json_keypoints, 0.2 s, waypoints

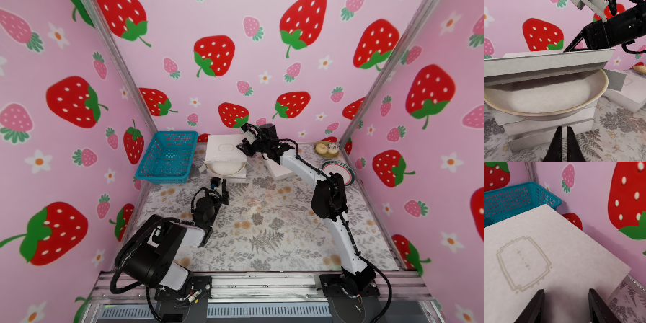R 566 87 188, 56 71 -42, 79 -61 1, 45. L 367 167 151, 95 -30 -5, -30 -96 -1, 6. Camera -51 89 798, 64 -1 -77, -1 -100 0
{"right": {"points": [498.9, 0.9, 238.3, 540.5, 106.6, 187.7, 592.0, 66.7, 188.5]}, "left": {"points": [252.7, 202.8, 156.8, 363.3, 155.0, 150.6, 371.0, 179.7, 150.7]}}

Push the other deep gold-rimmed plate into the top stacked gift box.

{"right": {"points": [498.0, 0.1, 232.9, 538.0, 105.1, 179.4, 590.1, 64.5, 179.5]}, "left": {"points": [252.1, 201.2, 157.2, 361.9, 151.4, 150.8, 369.9, 175.6, 150.8]}}
